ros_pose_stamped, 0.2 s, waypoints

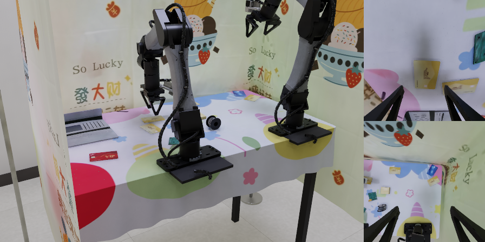R 271 -274 308, 49 -1 -87, 0 -100 1, 93. L 356 165 43, 2 -1 -100, -99 15 -2, 76. Camera -823 785 523, 78 -50 -37, -54 -84 0
right_pose: {position: {x: 0.2710, y: -0.2737, z: 0.3085}, orientation: {x: 0.968, y: 0.001, z: 0.251, w: 0.005}}
right_gripper: {position: 0.0932}
left_pose: {position: {x: 0.3556, y: 0.1646, z: 0.0431}, orientation: {x: -0.651, y: 0.759, z: -0.010, w: 0.004}}
left_gripper: {position: 0.0763}

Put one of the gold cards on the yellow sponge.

left_pose: {position: {x: 0.3494, y: 0.1665, z: 0.0373}, orientation: {x: -0.640, y: 0.768, z: 0.004, w: -0.006}}
left_gripper: {position: 0.0756}
